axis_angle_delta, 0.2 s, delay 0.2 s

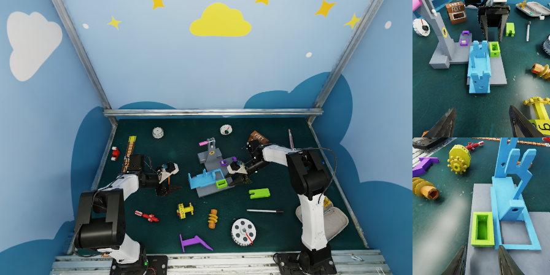R 333 -51 39, -26 81 -52, 95 31 1, 41. L 306 183 98, 27 -82 -50, -96 -29 -2, 65. Camera -112 78 906, 63 -3 -78, -2 -100 2

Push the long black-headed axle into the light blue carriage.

right position: 0.1 1.0 -0.1; rotation: -0.22 0.40 -0.89 1.2; gripper: 4.1
left position: 0.0 0.0 0.0; rotation: -0.90 -0.16 -0.41 0.2; gripper: 6.5
